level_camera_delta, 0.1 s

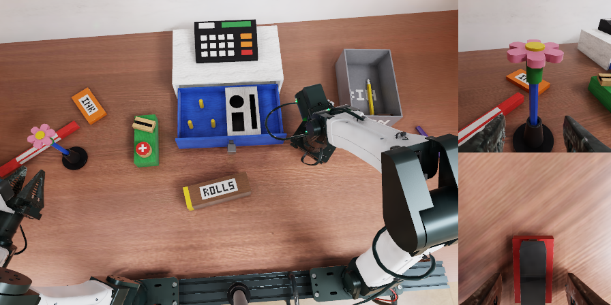R 216 771 278, 10 98 16, 82 0 -57, 45. L -439 647 172, 21 14 97, 98 -2 -21, 38. Camera 786, 0 95 32, 100 0 0

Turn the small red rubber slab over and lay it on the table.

R498500500499500501496 L500500500500500500501
